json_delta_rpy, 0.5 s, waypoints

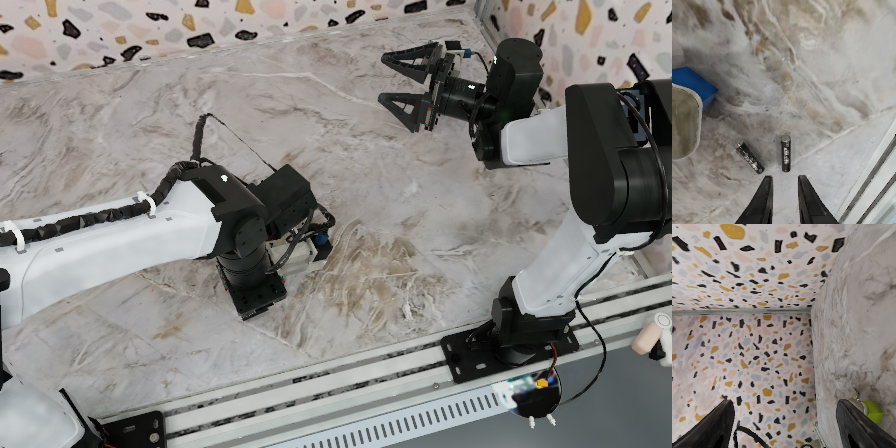R 387 -216 193, 60 80 -1, -2 -1 -100, 74. L 147 44 59, 0 1 -100, -98 -20 -1, 20. Camera -126 -4 698, 49 -12 -86, -25 -97 0

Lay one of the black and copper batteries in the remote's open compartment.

{"right": {"position": {"x": 0.0, "y": -0.1, "z": -0.1}, "rotation": {"roll": 0.0, "pitch": 0.0, "yaw": -0.1}}, "left": {"position": {"x": 2.0, "y": -2.4, "z": -41.3}, "rotation": {"roll": 0.2, "pitch": 0.1, "yaw": 0.7}, "grip": 0.20}}
